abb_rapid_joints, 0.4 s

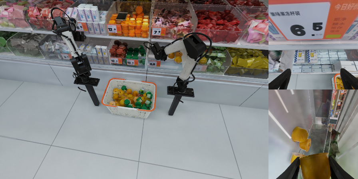R joints 49 87 45 -13 67 -39, 319 -270 529, 84 -44 -32, 30 -10 95, 56. L joints 41 40 65 -67 34 26, 192 442 686, 83 -2 -55, -2 -100 1, 94. Camera -677 -130 1198, 62 10 -78, 15 -99 -1
T_ROB_R: MoveAbsJ [48.9,87.2,45.0,-13.4,67.5,-39.2], vmax, fine, tool0;
T_ROB_R: g_MoveTo 56.2;
T_ROB_L: MoveAbsJ [40.8,40.2,64.7,-66.7,34.0,26.1], vmax, fine, tool0;
T_ROB_L: g_MoveTo 94.0;

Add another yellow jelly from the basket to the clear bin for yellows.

T_ROB_R: MoveAbsJ [44.3,96.0,50.9,-15.7,59.2,-29.0], vmax, fine, tool0;
T_ROB_R: g_MoveTo 53.4;
